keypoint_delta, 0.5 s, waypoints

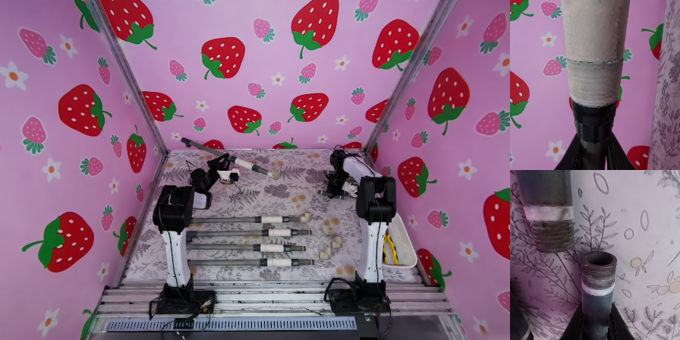R 351 881 575, -1 100 0, -28 0 -96, 21. L -138 720 676, 54 -13 83, 20 98 2, 22. Camera 894, -1 77 64, 100 2 0

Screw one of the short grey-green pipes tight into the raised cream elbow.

R499467500492500479504500519 L500500500496479499504521500
